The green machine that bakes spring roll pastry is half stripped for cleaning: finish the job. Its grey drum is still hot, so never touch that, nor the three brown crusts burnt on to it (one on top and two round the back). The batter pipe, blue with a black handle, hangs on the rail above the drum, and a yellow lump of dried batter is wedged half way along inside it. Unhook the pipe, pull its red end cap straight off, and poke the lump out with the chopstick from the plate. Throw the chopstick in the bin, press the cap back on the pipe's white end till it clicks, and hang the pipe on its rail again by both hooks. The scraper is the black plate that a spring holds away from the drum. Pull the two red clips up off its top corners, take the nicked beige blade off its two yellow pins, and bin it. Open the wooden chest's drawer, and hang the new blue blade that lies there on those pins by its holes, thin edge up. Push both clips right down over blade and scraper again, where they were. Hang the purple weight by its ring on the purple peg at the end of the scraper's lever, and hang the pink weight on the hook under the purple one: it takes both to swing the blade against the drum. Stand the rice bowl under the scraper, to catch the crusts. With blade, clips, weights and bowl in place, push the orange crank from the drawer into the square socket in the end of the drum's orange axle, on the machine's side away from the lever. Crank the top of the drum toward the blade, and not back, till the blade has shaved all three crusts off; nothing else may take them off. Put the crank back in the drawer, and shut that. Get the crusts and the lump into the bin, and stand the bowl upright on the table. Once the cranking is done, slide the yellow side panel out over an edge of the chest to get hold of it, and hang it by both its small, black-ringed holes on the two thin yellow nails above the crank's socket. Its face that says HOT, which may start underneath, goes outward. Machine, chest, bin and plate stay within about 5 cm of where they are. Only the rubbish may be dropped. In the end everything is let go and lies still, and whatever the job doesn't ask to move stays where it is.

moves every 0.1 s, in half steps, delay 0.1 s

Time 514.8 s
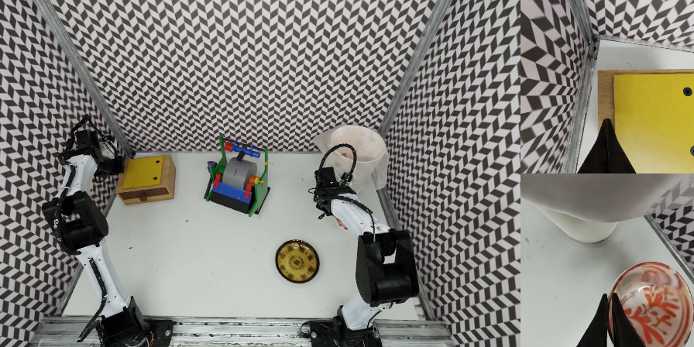C551 R562698366541584537580487442006 L354690411494584554599499512000

R519520507496502485494
R518536504496502487494
R517540497493502487494
R518544491491502487494
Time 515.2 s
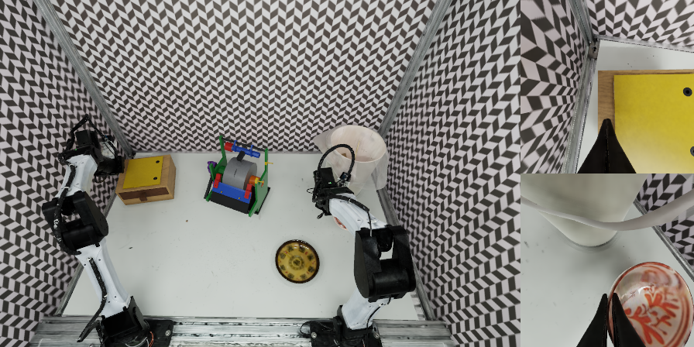C551 R563700369542582539580487442006 L354690411494584554599500512000

R517538493491502487494
R516536495493502487494
R517536493493502487494
R516534490491502487494
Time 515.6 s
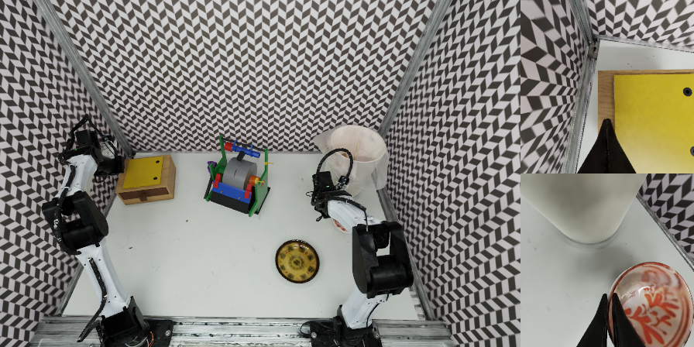C551 R563705369542582538580486442006 L354690411494584554599500512000

R516532490491502487494
R515530492491502487494
R516532490493502487494
R519526489490502488494
